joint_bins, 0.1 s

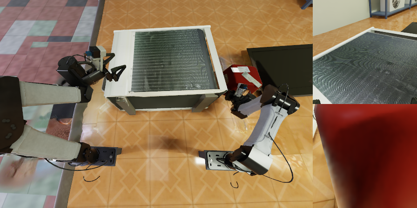R joints -35 177 81 68 -32 -5, 471 -534 120, 92 -1 -39, -7 -98 -16, 30. L joints 3 102 36 58 49 10, 418 206 488, 69 -72 -9, -72 -69 -7, 84. Camera 62 9 890, 34 3 -94, 3 -100 -2

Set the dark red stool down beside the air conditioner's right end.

128 140 141 126 129 129 0 128 128 128 128 128 128 235
